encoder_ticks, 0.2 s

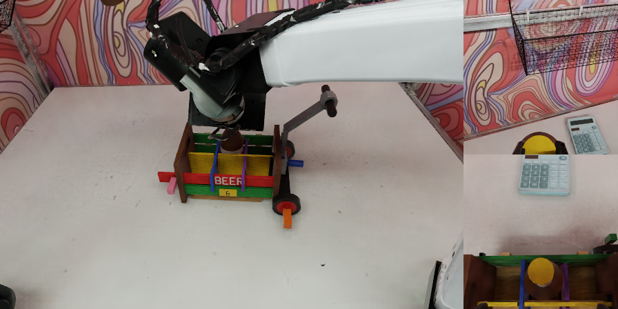R joints 57 98 82 -44 41 52, 317 -20 188, 75 -4 -66, -10 -99 -4, 68. L joints -14 80 102 -34 3 3, 402 195 468, 93 -29 -21, -31 -95 -4, 20. Camera -127 -34 495, 74 2 -68, 0 -100 -3
2697,3166,2986,1548,2511,2639,68,1884,2963,3212,1666,2081,2087,20

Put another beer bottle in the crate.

2697,3166,2986,1548,2511,2639,69,1846,2921,3156,1715,2045,2075,0
